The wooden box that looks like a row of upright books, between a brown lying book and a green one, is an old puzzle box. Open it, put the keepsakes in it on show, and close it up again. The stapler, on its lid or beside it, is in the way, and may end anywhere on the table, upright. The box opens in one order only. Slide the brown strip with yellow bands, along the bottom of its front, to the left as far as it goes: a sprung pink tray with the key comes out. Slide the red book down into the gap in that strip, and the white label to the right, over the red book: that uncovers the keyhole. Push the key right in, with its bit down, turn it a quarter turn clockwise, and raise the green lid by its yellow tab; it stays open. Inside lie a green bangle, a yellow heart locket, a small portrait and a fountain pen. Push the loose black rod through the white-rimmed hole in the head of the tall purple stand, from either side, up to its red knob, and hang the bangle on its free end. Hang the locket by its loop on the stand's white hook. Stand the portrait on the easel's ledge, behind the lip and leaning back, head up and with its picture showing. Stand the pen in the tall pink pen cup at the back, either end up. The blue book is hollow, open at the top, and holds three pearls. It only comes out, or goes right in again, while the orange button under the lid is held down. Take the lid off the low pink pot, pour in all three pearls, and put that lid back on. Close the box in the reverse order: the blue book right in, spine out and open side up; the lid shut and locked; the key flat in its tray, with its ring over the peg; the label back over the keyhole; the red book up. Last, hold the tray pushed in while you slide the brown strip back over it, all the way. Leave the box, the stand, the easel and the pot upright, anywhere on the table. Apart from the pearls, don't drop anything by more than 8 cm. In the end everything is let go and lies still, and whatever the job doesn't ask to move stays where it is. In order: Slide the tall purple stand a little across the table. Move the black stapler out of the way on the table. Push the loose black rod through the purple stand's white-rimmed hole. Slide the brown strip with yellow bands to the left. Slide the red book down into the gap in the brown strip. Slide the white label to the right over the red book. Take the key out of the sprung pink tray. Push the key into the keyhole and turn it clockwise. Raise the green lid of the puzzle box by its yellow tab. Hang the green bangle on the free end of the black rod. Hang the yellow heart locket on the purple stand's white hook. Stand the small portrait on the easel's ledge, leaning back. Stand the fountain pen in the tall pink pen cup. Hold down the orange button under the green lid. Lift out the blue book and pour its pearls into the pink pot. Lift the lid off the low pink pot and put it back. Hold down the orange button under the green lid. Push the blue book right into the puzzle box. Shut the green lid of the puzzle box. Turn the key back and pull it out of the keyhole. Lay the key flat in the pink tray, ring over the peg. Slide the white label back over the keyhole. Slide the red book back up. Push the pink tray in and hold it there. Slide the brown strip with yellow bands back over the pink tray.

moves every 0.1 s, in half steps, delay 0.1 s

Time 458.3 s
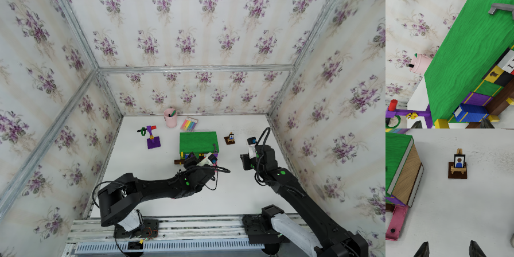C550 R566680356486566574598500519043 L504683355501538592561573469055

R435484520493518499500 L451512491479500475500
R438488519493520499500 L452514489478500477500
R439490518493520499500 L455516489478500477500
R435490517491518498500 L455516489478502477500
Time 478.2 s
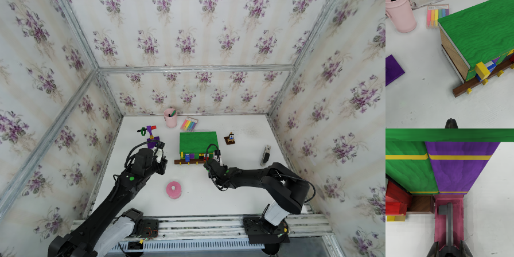C550 R538717357499574567600499502023 L469680351533559573591500459000

hold
R500500503500500497523
R502500501498500499523
R502500501498500499519
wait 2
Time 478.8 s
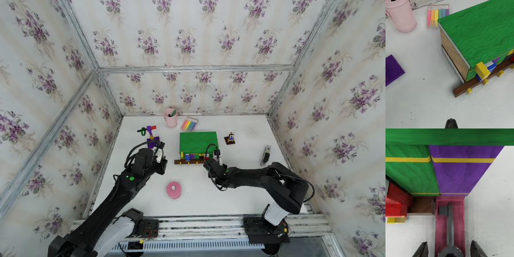C550 R538717357499574567600498503045 L469680351533559573591500459000

hold
hold
hold
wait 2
R497492497
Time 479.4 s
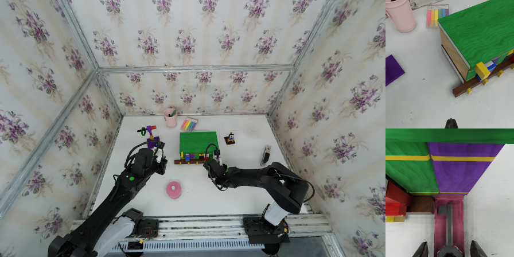C550 R538717357500574567600498503045 L469680351533559573591500459000

R498484496
R499466494
R502446491503500503500
R504412495517500504500
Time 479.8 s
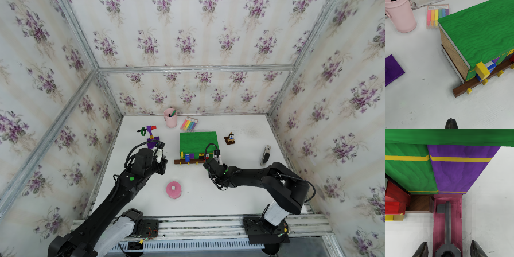C550 R538713357500574567600498503045 L469680351533559573591500459000

R508392499532500505500
R515404504543500501500
R522428508550500499500
R525468507544502497500
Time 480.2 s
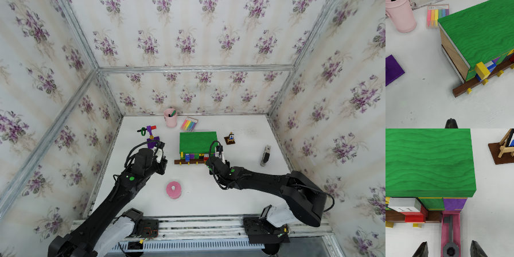C550 R539699357497560580600499504045 L469680351533559573591500459000

R518482509538502497500
R507476513537500505500
R503474513538500507500
R504478511535500508500
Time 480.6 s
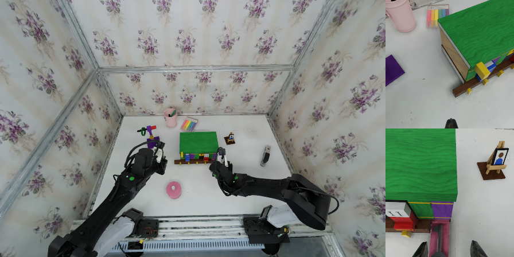C550 R542699358498549587600496504045 L469680351533559573591500459000

R504480511535500508500
R504482511533500506500
R504484508535498508500
R498492512531498507500
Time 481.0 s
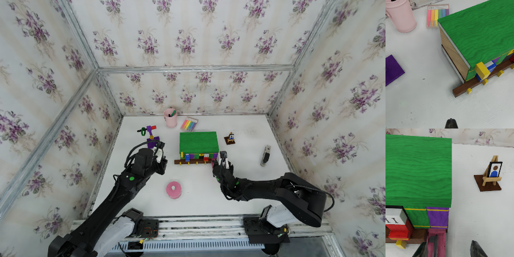C550 R543700359497535594600495505045 L469680351533559573591500459000

R494500513527500509500
R492504517524500509500
R493506515522500510500
R491496518518500512500
